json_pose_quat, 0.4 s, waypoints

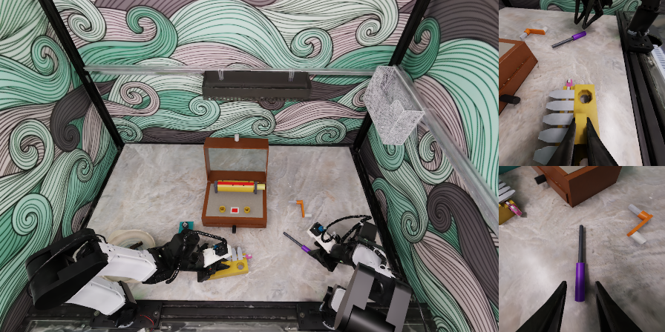R 198 -280 47, 44 54 -71, 77 -63 0, 38. L 144 20 46, 15 -80 -57, -98 -19 0, 14. Camera -172 -52 900, 66 0 -75, 0 -100 1
{"right": {"position": [0.198, -0.280, 0.047], "rotation": [0.161, -0.837, -0.396, -0.341], "gripper": 0.038}, "left": {"position": [0.144, 0.020, 0.046], "rotation": [0.293, 0.682, -0.567, 0.357], "gripper": 0.014}}

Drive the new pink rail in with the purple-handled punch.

{"right": {"position": [0.198, -0.281, 0.046], "rotation": [0.158, -0.841, -0.393, -0.336]}, "left": {"position": [0.143, 0.021, 0.044], "rotation": [0.291, 0.684, -0.567, 0.354], "gripper": 0.000}}
